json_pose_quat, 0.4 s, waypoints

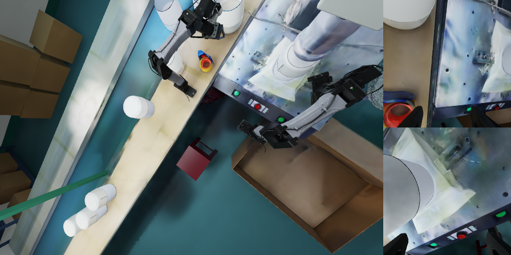R 325 -368 207, 32 11 -94, -60 -75 -29, 92. L 347 200 214, 40 -32 -86, 10 -92 39, 57. Camera -38 -136 982, -19 21 -96, 54 -79 -28
{"right": {"position": [0.325, -0.368, 0.207], "rotation": [0.107, -0.925, 0.339, -0.131], "gripper": 0.092}, "left": {"position": [0.347, 0.200, 0.214], "rotation": [0.183, 0.960, 0.087, 0.192], "gripper": 0.057}}

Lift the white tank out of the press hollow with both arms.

{"right": {"position": [0.347, -0.365, 0.181], "rotation": [0.167, -0.862, 0.474, -0.068]}, "left": {"position": [0.380, 0.130, 0.192], "rotation": [0.290, 0.935, 0.129, 0.158], "gripper": 0.044}}
